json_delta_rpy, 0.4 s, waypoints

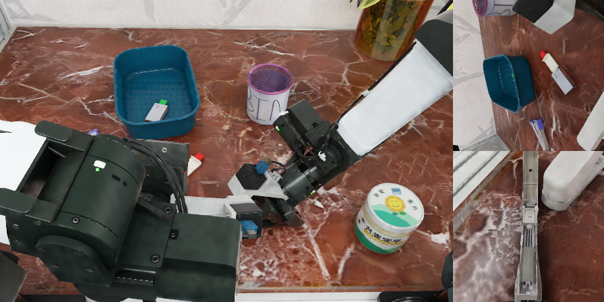R 152 -14 13, -36 78 -52, 91 41 -2, 17. L 107 82 185, 80 -14 -59, -59 6 -81, 93. Camera -164 24 571, 65 -2 -76, -1 -100 2

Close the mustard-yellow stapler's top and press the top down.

{"right": {"position": {"x": -5.1, "y": -9.9, "z": 25.0}, "rotation": {"roll": -0.4, "pitch": -0.5, "yaw": 0.4}, "grip": 0.00}, "left": {"position": {"x": 0.2, "y": -0.1, "z": 0.3}, "rotation": {"roll": 0.4, "pitch": 0.2, "yaw": 0.1}}}
